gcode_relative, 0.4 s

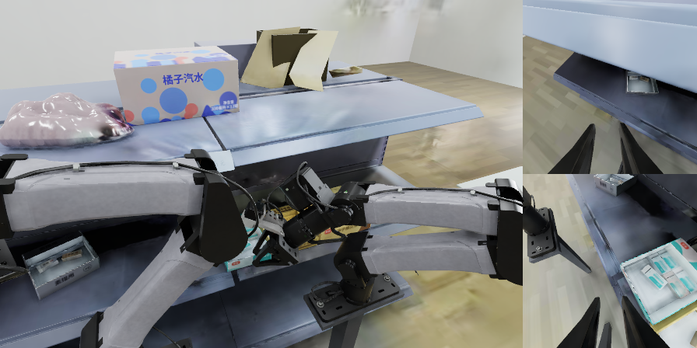R 123 -49 84, 28 69 -67, 91 -40 -3, 31. L 103 403 252, 65 43 -63, 48 -87 -11, 33. Camera -312 118 583, 79 -32 -52, -37 -93 0

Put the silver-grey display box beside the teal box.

T1 G91 G1 X-1.2 Y-4.8 Z11.2 A-0.5 B0.6 C-5.5 S32.5
T2 G91 G1 X6.0 Y12.8 Z-46.9 A-1.6 B-2.8 C0.6 S32.3
